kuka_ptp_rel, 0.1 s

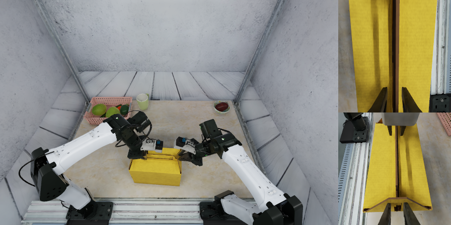R joints 21 62 55 -58 -43 -55, 175 -113 214, 4 74 -67, 100 -7 -2, 18. L joints -46 89 83 -73 14 46, 187 50 199, -5 -31 -95, -100 6 3, 22. Camera -145 -56 875, 66 0 -75, 0 -100 1

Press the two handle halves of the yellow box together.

R: PTP_REL {A1 0.02, A2 -0.05, A3 -0.04, A4 0.04, A5 0.00, A6 0.03}
R: GRIP(18.2)
L: PTP_REL {A1 0.06, A2 -0.02, A3 0.06, A4 -0.16, A5 0.15, A6 0.05}
L: GRIP(21.6)
